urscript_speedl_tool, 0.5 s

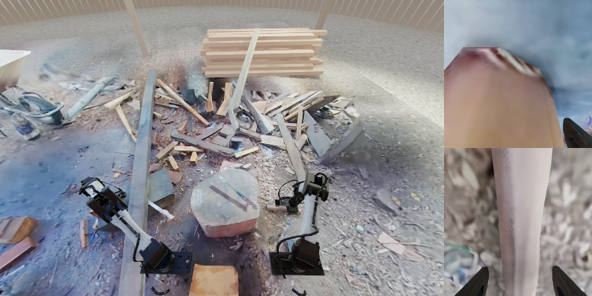R 428 1181 456, -19 98 -5, 7 7 100, 66. L -718 1008 412, -22 97 -10, 50 3 -87, 94. Camera 1157, -1 75 66, 100 2 0

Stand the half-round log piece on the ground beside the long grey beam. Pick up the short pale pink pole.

speedl(in_tool([0.000, 0.001, 0.000, 0.00, 0.00, 0.00]), a=5) # right
rq_move(78) # right
speedl(in_tool([0.000, 0.000, 0.000, 0.00, 0.00, 0.00]), a=5) # left
rq_move(0) # left
